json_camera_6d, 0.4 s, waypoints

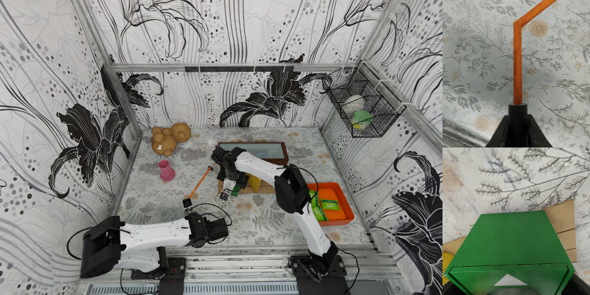R 58 168 973, 7 51 86, -92 -31 26, 88. L -112 314 818, -21 15 97, 93 -27 24, 17. Camera 908, 0 -64 -77
{"right": {"position": [0.058, 0.168, 0.973], "rotation": [-0.397, 0.805, -0.441, -0.915, -0.308, 0.260], "gripper": 0.088}, "left": {"position": [-0.112, 0.314, 0.818], "rotation": [-0.300, -0.951, 0.080, 0.931, -0.273, 0.241], "gripper": 0.017}}

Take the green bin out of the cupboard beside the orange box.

{"right": {"position": [0.058, 0.167, 0.970], "rotation": [-0.398, 0.805, -0.441, -0.915, -0.309, 0.261], "gripper": 0.059}, "left": {"position": [-0.112, 0.314, 0.818], "rotation": [-0.299, -0.951, 0.080, 0.932, -0.273, 0.239], "gripper": 0.000}}
